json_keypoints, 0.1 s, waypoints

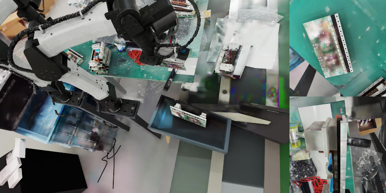R 153 -378 181, 18 -6 -98, -97 13 -18, 7. L 266 228 165, 3 4 -100, 79 -61 0, 93. Camera -169 -576 668, 31 39 -87, 26 -91 -32
{"right": {"points": [131.3, -371.2, 299.2, 165.7, -380.0, 183.8, 139.5, -376.6, 178.9]}, "left": {"points": [262.5, 223.4, 285.1, 310.6, 193.3, 165.1, 221.0, 262.8, 165.3]}}

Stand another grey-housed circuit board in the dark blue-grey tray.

{"right": {"points": [83.7, -395.2, 284.7, 99.4, -392.0, 165.3, 79.5, -389.4, 164.5]}, "left": {"points": [266.1, 250.4, 254.4, 312.3, 218.1, 134.2, 222.4, 287.7, 134.6]}}
